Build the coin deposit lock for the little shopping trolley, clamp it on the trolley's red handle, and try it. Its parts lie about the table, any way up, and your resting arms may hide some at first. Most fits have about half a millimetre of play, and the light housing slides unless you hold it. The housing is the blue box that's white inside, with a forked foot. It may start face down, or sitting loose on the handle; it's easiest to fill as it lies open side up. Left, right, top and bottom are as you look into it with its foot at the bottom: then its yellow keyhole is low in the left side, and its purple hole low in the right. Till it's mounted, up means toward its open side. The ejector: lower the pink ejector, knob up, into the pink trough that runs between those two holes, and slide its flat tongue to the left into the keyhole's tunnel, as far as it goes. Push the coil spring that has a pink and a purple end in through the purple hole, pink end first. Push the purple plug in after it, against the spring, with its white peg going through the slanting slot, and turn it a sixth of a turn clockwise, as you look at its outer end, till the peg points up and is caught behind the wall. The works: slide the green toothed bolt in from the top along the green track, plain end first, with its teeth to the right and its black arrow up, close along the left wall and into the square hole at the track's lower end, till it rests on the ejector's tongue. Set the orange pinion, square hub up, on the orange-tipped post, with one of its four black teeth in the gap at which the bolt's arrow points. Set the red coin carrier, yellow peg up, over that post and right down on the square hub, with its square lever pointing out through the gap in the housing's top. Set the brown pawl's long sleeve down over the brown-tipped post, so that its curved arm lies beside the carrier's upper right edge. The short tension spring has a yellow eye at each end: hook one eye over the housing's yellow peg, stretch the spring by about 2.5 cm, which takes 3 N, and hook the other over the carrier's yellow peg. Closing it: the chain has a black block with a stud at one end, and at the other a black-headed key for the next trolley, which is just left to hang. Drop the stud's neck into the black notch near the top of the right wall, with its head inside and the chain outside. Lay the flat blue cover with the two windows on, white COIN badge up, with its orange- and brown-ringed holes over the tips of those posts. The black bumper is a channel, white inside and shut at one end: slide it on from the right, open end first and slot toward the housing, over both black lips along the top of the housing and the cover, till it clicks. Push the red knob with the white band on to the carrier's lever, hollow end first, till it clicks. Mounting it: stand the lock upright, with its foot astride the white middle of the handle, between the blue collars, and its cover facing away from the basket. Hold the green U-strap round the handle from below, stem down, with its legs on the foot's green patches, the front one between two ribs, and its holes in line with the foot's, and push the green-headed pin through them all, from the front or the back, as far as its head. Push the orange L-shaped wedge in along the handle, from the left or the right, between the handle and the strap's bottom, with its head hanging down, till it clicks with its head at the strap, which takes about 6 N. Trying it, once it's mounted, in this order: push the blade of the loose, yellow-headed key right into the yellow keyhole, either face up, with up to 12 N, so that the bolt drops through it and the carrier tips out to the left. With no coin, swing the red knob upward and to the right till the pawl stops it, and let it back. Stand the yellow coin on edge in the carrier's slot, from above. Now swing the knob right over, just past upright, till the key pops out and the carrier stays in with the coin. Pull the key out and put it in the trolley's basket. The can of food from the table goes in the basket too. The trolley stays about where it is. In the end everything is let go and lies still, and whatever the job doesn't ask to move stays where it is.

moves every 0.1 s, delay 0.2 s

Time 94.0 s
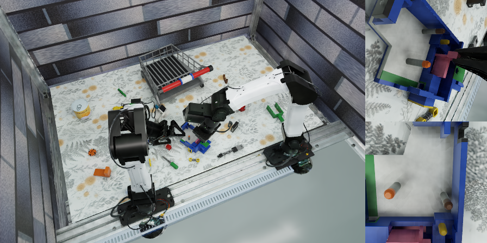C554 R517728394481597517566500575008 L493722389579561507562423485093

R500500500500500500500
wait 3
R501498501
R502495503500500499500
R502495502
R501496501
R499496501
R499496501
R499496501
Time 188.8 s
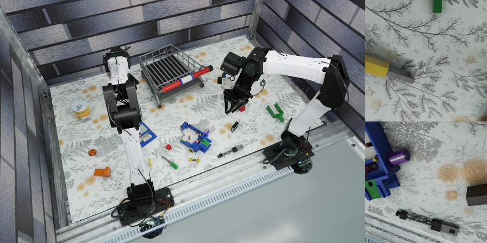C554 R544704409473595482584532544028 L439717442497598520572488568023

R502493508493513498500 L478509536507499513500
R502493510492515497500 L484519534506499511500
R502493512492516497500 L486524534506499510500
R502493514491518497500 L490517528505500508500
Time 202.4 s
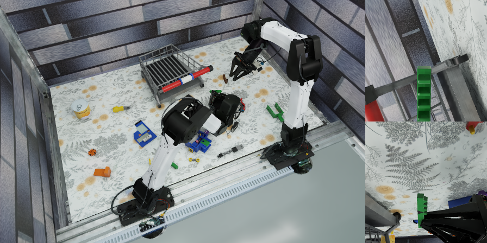C554 R552703455450583475538495408028 L532716446483518597470592477007

L508492501506502497500
L508489501506501496500
L507485501506501496500
L507485501506501496500
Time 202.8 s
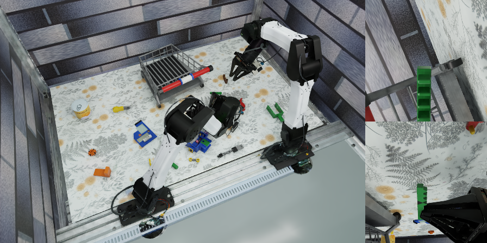C554 R552703455450583475538495408028 L532718446484518597468592478007

L506486502505501496500
L506486502505501496500
L506487502504501496500
L505489501503501497500
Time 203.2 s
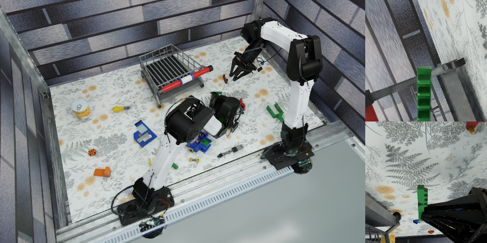C554 R552703455450583475538495408028 L533717446484516597469593479007

L503491502502501497500
L502493502
L502494502
L502495501
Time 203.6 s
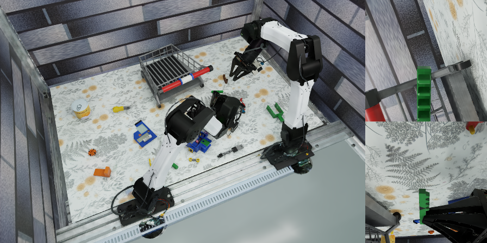C554 R552703455450583475538495408028 L533716446485515598470594481007

L501496501
L501497501
L501497501
L500497500
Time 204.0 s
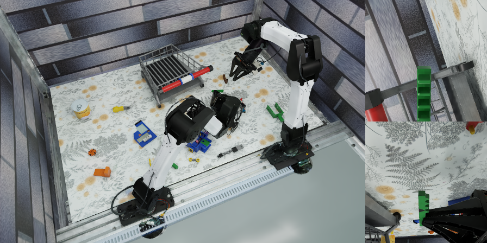C554 R552703455450583475538495408028 L534715446485514598471594482007

L500498500
L499498500
L499498500
L499498500
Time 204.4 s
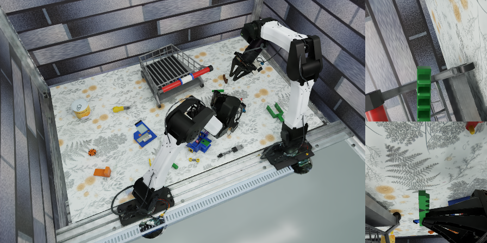C554 R552703455450583475538495408028 L534715447486514598471594482007

L499498500
L499498500
L499498500
hold
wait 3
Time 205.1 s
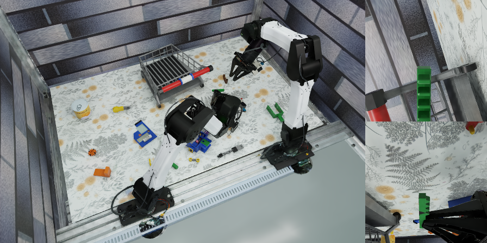C554 R552703455450583475538495408028 L534714447486514598472594483007

hold
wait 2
R492510501501500500500
R485518502502501500500
R486518502
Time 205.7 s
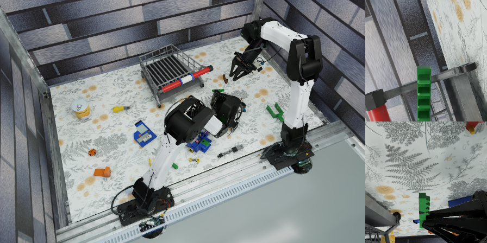C554 R552703455450583475538495408028 L534714447486514598472594482007

R487520501
R488519502502502500500
R489521500
R491515501
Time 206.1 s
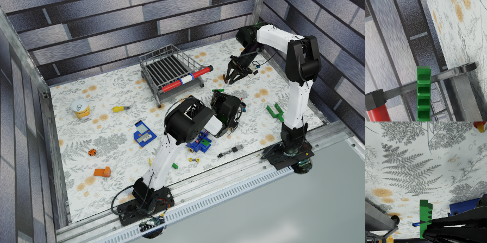C554 R547709453451583475539495408028 L534714447486514598472594482007

R493513502
R494512502
R495512500501501499500
R496509500
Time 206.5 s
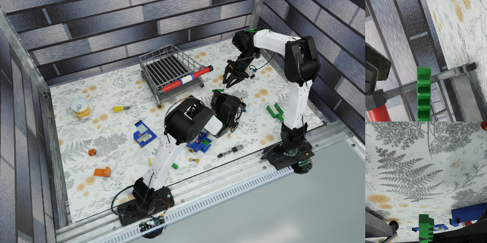C554 R545713452451583475538495408028 L534714447486514598472594482007

R496509501
R498511499500500499500
R498512498
R498511499
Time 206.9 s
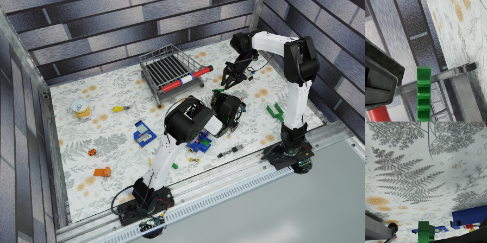C554 R543714451451583475539495408028 L534714447486514598472594482007

R499509500
R500507501
R500507502
R500507501
